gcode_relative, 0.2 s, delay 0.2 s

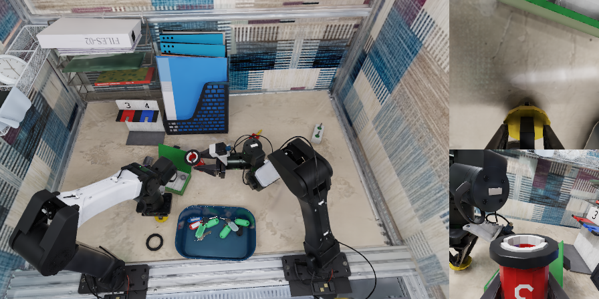R 316 44 141, 2 100 4, 98 -3 18, 40. L 188 178 36, 0 0 -100, -9 -100 0, 35. Camera -148 -19 889, 56 -3 -83, -6 -100 0

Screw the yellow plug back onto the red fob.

T1 G91 G1 X0.0 Y0.0 Z0.0 A0.0 B0.0 C0.0 S0.0
T2 G91 G1 X-0.3 Y0.1 Z0.3 A0.0 B0.0 C0.0 S0.0
